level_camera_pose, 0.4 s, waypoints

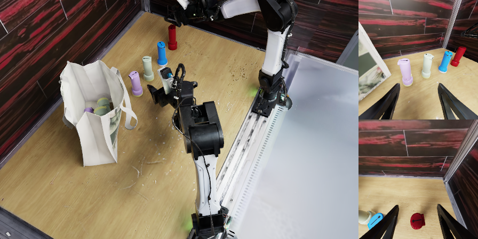R -38 785 1042, -85 39 36, 39 0 92, 72. L -84 849 719, -61 13 78, 79 -1 62, 71. Camera 969, 0 84 54, 100 0 0
R490696510415539536539500592072 L479712430439513578579499562071

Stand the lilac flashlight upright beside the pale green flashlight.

done
